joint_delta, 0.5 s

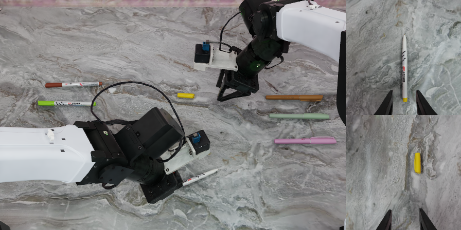R joints 18 122 92 -53 -27 -67, 383 -98 65, -4 47 -88, 100 -5 -7, 36. L joints -58 87 44 -18 3 7, 172 9 55, 20 -43 -88, -91 -42 0, 31. Camera -111 0 724, 54 2 -84, 2 -100 -1

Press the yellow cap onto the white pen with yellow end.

R538532528568510556501 L500500500500500500501
